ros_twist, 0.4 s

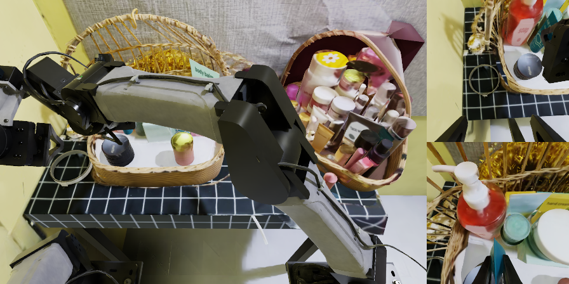R 323 216 139, 74 9 -67, 10 -99 -3, 14. L 191 319 192, 59 -2 -81, -6 -100 -2, 73. Camera -90 0 551, 62 1 -78, 1 -100 0

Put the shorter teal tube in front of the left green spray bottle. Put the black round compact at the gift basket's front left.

right_twist: {linear: {x: -0.008, y: -0.002, z: -0.069}, angular: {x: -0.01, y: 0.03, z: 0.00}}
right_gripper: {position: 0.000}
left_twist: {linear: {x: -0.016, y: 0.017, z: 0.011}, angular: {x: -0.02, y: -0.02, z: 0.12}}
left_gripper: {position: 0.073}
